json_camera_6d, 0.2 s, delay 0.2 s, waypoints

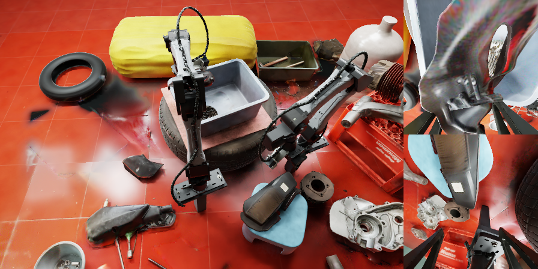R 350 106 1062, 19 69 70, -54 -52 66, 93. L -65 -215 1115, 10 47 87, 52 72 -45, 70. Camera 1207, -1 -58 -82
{"right": {"position": [0.350, 0.106, 1.062], "rotation": [-0.816, 0.508, -0.275, -0.544, -0.515, 0.662], "gripper": 0.093}, "left": {"position": [-0.065, -0.215, 1.115], "rotation": [0.849, -0.500, 0.173, 0.519, 0.725, -0.453], "gripper": 0.070}}

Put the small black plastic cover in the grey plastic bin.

{"right": {"position": [0.364, 0.147, 1.084], "rotation": [-0.773, 0.528, -0.351, -0.605, -0.447, 0.659], "gripper": 0.093}, "left": {"position": [0.048, -0.226, 1.173], "rotation": [0.960, -0.273, 0.056, 0.265, 0.830, -0.490], "gripper": 0.030}}
